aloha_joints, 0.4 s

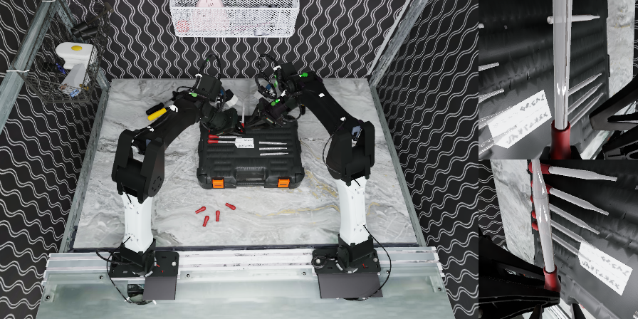R joints 20 129 119 -68 -47 19, 406 -25 163, -13 74 -66, 4 -66 -75, 20. L joints -24 117 96 -43 39 -24, 396 11 147, 6 -70 -71, -18 -71 69, 10. Camera -148 40 944, 48 -2 -88, -2 -100 2
[-0.418, 2.049, 1.673, -0.742, 0.674, -0.426, 0.11, 0.349, 2.254, 2.074, -1.185, -0.825, 0.340, 0.22]

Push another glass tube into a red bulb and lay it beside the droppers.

[-0.436, 2.029, 1.759, -1.013, 0.533, -0.021, 0.00, 0.331, 2.276, 2.198, -1.224, -0.555, -0.013, 0.22]
